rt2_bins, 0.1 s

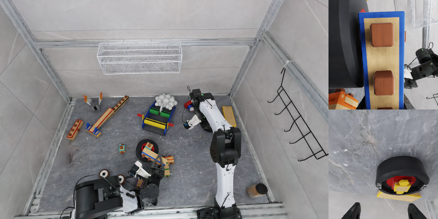R 449 -311 107, 10 -39 -91, 97 25 -1, 56. L 243 -32 113, 98 -21 -4, -1 -25 97, 31. Camera -67 -30 912, 61 -4 -79, -5 -100 2

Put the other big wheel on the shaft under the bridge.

0 131 127 127 126 128 128 92 128 128 128 128 128 128 255
